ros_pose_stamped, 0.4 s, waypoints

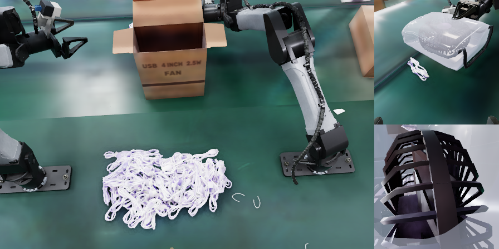R 541 -40 62, 17 96 -22, -6 -21 -97, 71. L 411 278 149, 53 -80 -28, -83 -55 1, 85. Camera -235 -30 809, 43 -1 -90, -6 -100 -2
right_pose: {position: {x: 0.5411, y: -0.0401, z: 0.0617}, orientation: {x: -0.777, y: 0.079, z: -0.048, w: 0.622}}
right_gripper: {position: 0.0709}
left_pose: {position: {x: 0.4111, y: 0.2785, z: 0.1488}, orientation: {x: 0.707, y: -0.377, z: 0.526, w: 0.285}}
left_gripper: {position: 0.0851}

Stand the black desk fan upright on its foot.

right_pose: {position: {x: 0.5421, y: -0.0401, z: 0.0680}, orientation: {x: -0.778, y: 0.076, z: -0.056, w: 0.621}}
right_gripper: {position: 0.0298}
left_pose: {position: {x: 0.4109, y: 0.2784, z: 0.1491}, orientation: {x: 0.707, y: -0.378, z: 0.526, w: 0.285}}
left_gripper: {position: 0.0857}
